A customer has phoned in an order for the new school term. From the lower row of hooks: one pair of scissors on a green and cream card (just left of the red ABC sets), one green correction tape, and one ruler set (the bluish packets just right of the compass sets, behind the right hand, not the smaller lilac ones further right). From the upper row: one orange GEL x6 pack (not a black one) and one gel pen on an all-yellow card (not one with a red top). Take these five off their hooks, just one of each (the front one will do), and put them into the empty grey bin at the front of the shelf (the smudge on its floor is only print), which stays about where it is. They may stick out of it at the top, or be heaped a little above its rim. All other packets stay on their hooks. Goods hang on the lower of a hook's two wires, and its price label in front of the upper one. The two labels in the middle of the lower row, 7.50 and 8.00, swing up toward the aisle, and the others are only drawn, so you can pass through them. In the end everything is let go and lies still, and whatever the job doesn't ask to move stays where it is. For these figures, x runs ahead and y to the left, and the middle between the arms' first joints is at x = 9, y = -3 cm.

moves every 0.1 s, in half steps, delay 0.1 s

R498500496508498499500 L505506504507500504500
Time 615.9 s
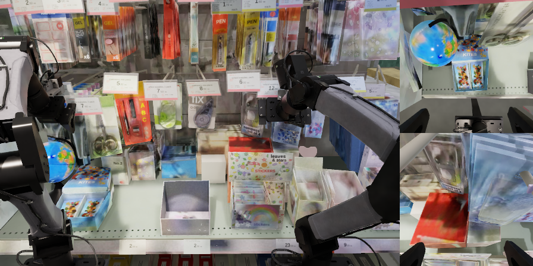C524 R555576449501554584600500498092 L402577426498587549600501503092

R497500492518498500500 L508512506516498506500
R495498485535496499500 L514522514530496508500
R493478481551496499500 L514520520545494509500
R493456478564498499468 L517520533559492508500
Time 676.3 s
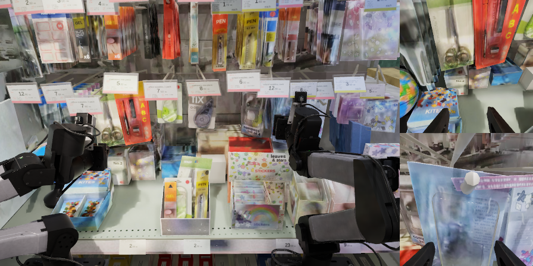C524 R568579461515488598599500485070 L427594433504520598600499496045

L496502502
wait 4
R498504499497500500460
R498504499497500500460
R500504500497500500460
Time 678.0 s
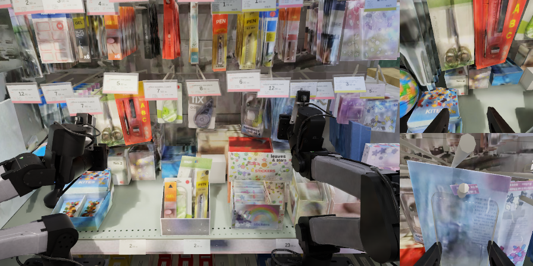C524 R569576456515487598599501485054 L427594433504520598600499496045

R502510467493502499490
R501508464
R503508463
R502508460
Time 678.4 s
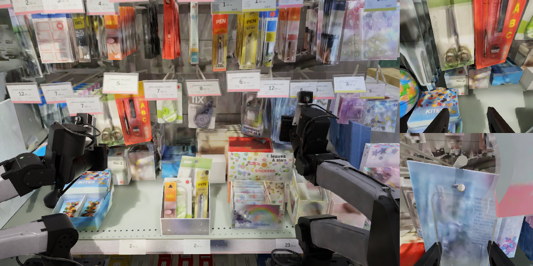C524 R568576450514488598599501486054 L427594433504520598600499496045

R502508460
R503510469
R505510475
R506512487
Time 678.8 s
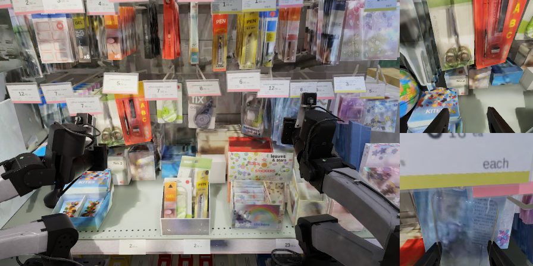C524 R568576445514488598599501486054 L427594433504520598600499496045

R505508491
R504504493
R502502494
R502498494
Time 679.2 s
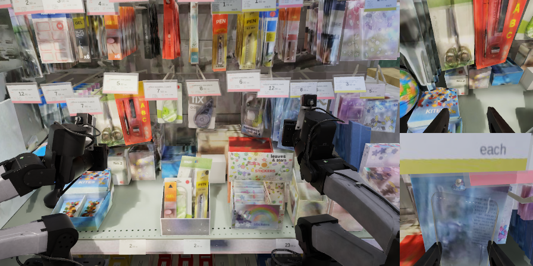C524 R569577445515490598599500485054 L427594433504520598600499496045

R502496494
R502498494
R501500496
hold
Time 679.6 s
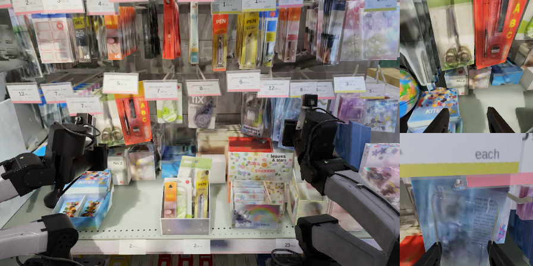C524 R569576444515489598599501485054 L427594433504520598600499496045

hold
R502504501
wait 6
R487510491497496500490
R479520482494494500490
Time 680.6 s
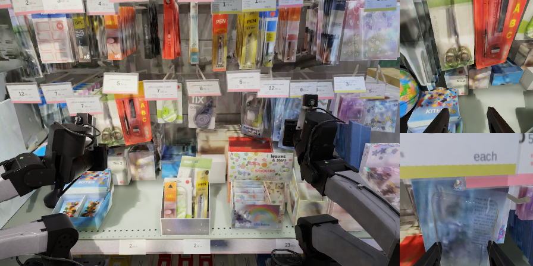C524 R569576444515489598599501485054 L427594433504520598600499496045

R465532470490492502490
R463548466485494503490
R454562474477494502490
R452570483475498502490
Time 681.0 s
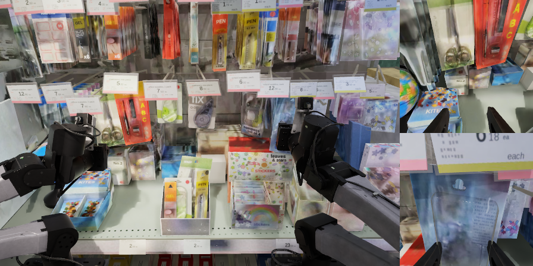C524 R559578438503491600600502497054 L427594433504520598600499496045

R435570490474502499490
R421566494476504501490
R410560489479506497490
R412542480487510502490
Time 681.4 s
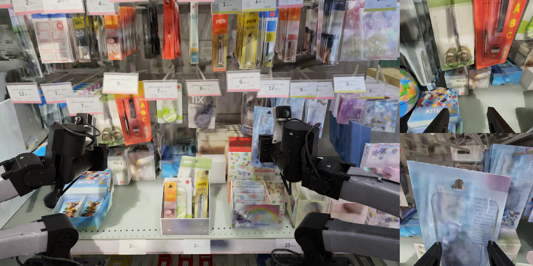C524 R542588435491506599600496509054 L427594433504520598600499496045

R413526473497512510490
R413512473500514516490
R409504480500516521490
R402502485501516524490
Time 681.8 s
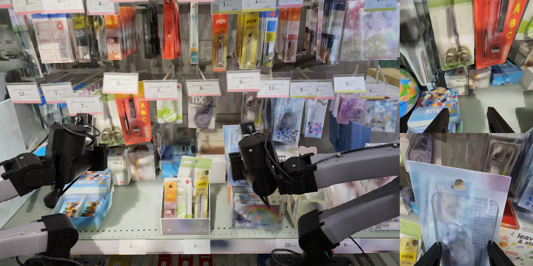C524 R523597430488513598599489513054 L427594433504520598600499496045

R404504489499516523490
R404506489497512519490
R414494490498512512490
R423488492496512502490
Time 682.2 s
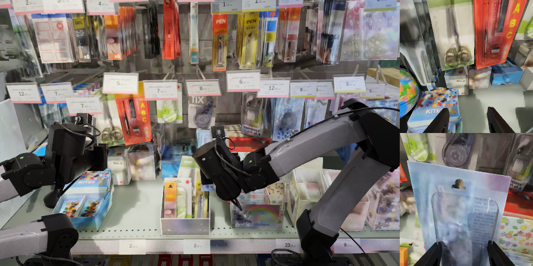C524 R504598428489516598599496511054 L427594433504520598600499496045

R434488494497512492490
R444490495496512486490
R461506493498510480490
R471518491498510477490
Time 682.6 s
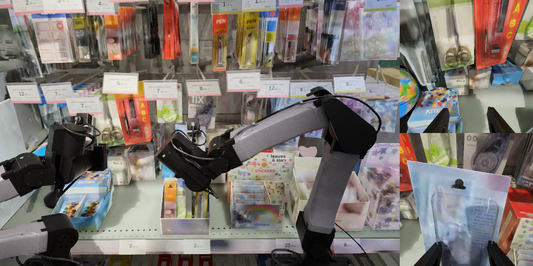C524 R490595428492521597600497509054 L427594433504520598600499496045

R487542491500508479490
R492556494503508481490
R504574493505506485490
R505584494505504488490
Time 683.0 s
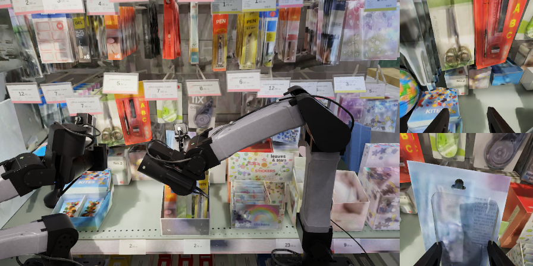C524 R487601427495524597599492507054 L427594433504520598600499496045

R511594491506504490490
R509598489506504492490
R506594487508502497490
R509588487508502499490
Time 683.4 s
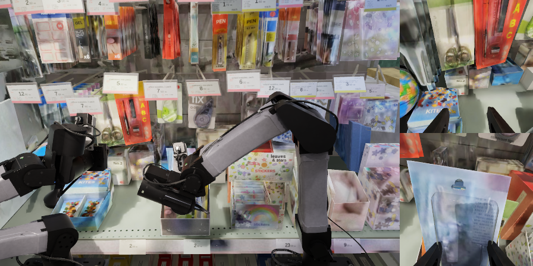C524 R487615426497525597599487507054 L427594433504520598600499496045

R515576489507502501490
R515566492509504502490
R516552493509504502490
R516544493508504499490
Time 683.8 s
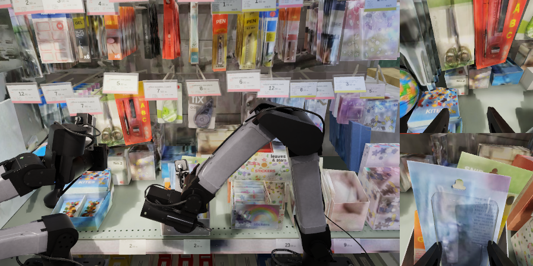C524 R488625425496526597599489507054 L427594433504520598600499496045

R518532494510502498490
R520526496510502495490
R520520496510502495490
R515514497509502492490
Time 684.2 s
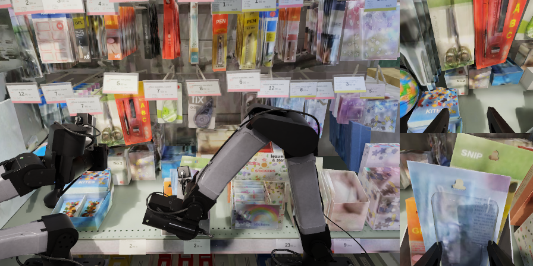C524 R489628424496525597599491506054 L427594433504520598600499496045

R515512497509502492490
R515512497509502492490
R515514497511502491490
R515512497509502489490
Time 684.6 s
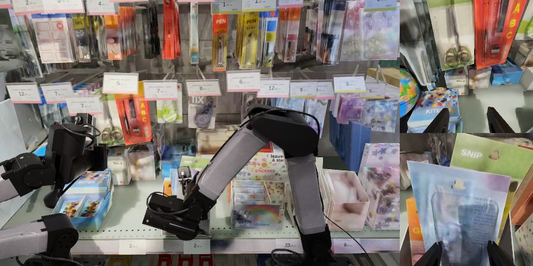C524 R489629424496525597599491507054 L427594433504520598600499496045

R514510499508502491490
R513508500505502494490
R512508502502502494490
R507508501
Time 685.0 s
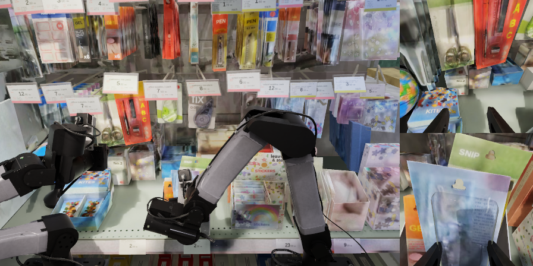C524 R490629424497521598599489505054 L427594433504520598600499496045

R503508500
R503508500
R503508500
R503508500
R503508500
R503508500
R501508498
R501506498
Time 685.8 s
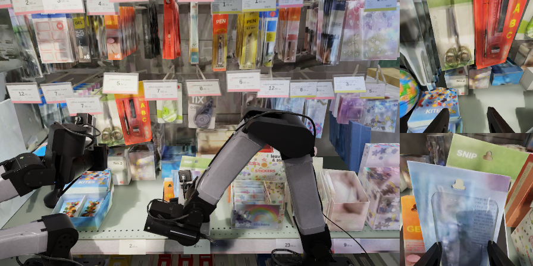C524 R491629424498520598599489505054 L427594433504520598600499496045

R501506498
R501506498
R500506500
R498506499
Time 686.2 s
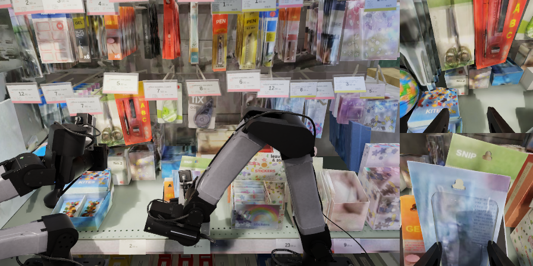C524 R491629424498520598599489504054 L427594433504520598600499496045

R498506499
R497506497
R498504499
hold
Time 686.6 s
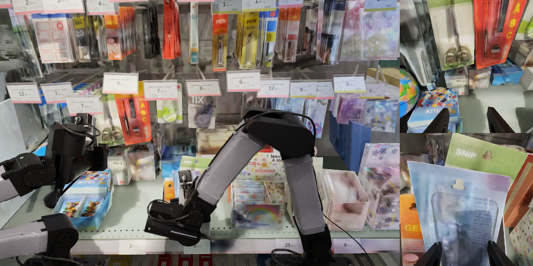C524 R491629424498520598599487505054 L427594433504520598600499496045

hold
R497502500499500502514
R497502500499500502512
R497502500499500502511
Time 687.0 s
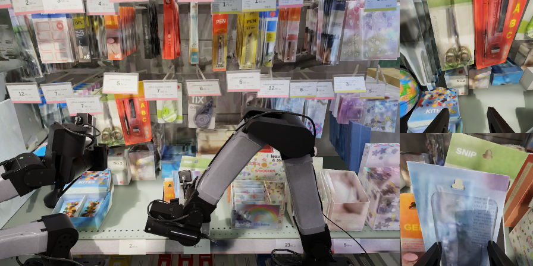C524 R491632423497525597599486506065 L427594433504520598600499496045

R497480503508502506500
R498470506512504508500
R498470506512504508500
R497468500512504508500
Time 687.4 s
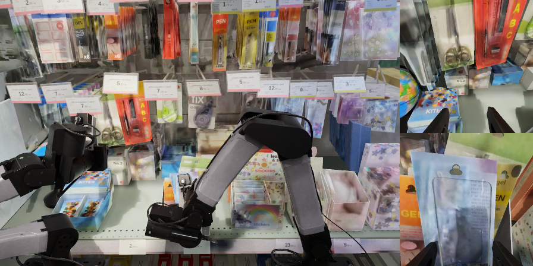C524 R491633423497527596599485507065 L427594433504520598600499496045

R495470493510502506500
R495470485508502506500
R492470475506500505500
R495466469505500504500
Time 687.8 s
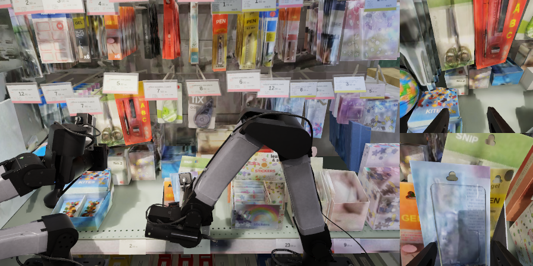C524 R491631422498525597599488505065 L427594433504520598600499496045

R502464470
R511456483506502500500
R518446494503504500500
R527428515502504504500
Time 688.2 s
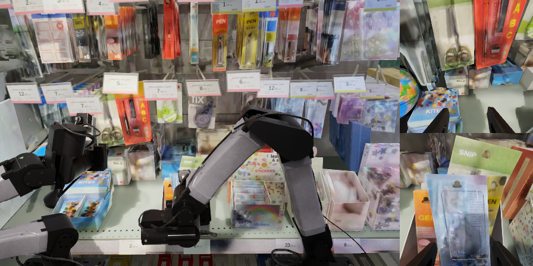C524 R491627418498525597599490505065 L427594433504520598600499496045

R529406527500502513500
R540388537501500517500
R552396544501498514500
R554414535505494507500
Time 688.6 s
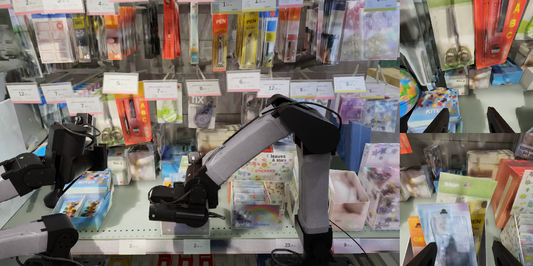C524 R498611423497524597600498503065 L427594433504520598600499496045

R555424528507492504500
R550436519509490502500
R545442515509490502500
R531456510509492502500
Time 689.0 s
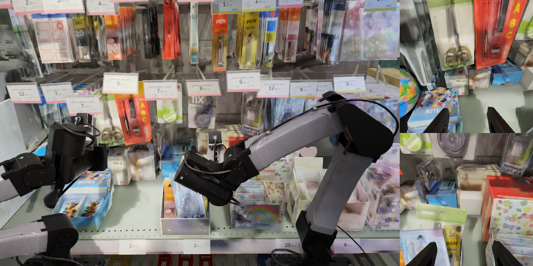C524 R509602426494521598600498506065 L427594433504520598600499496045

R518466507506494502500
R503478505505496504500
R499486504502496504500
R497490503502498507500
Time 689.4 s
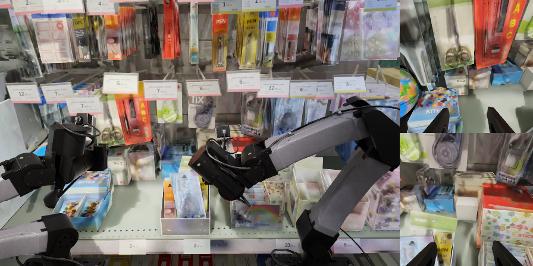C524 R512599427493518598600496508065 L427594433504520598600499496045

R497488503501498508500
R497488503499498510500
R497488503499498510500
R497492503499498510500
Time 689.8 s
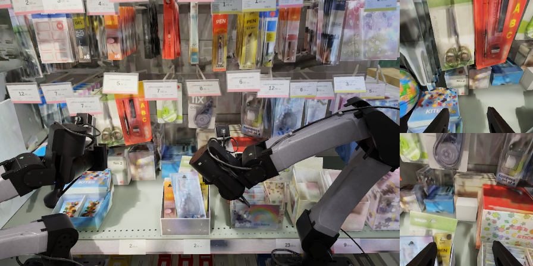C524 R512598427493518598600496508065 L427594433504520598600499496045

R496496502499498507500
hold
hold
hold
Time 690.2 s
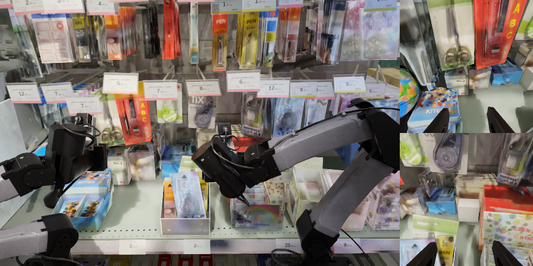C524 R511597427491518598600500509065 L427594433504520598600499496045

hold
hold
hold
hold
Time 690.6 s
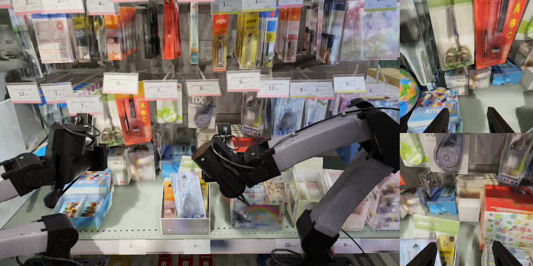C524 R511598427491518598600500509065 L427594433504520598600499496045

hold
hold
hold
hold
